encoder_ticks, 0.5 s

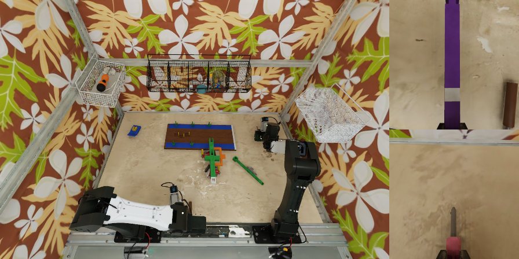R joints -6 122 68 21 -4 -4, 556 -351 42, 84 -3 -54, -1 -100 4, 11. L joints -90 76 42 -65 -30 -102, 83 143 69, 48 13 -87, 17 -98 -5, 12. Camera -109 64 874, 63 0 -78, 0 -100 1
1977,3432,2826,2289,2005,2002,11,1023,2908,2531,1306,1709,892,12

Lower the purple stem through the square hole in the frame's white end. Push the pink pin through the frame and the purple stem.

1971,3268,2754,2040,1839,1798,0,1036,2909,2637,1223,1662,1177,0
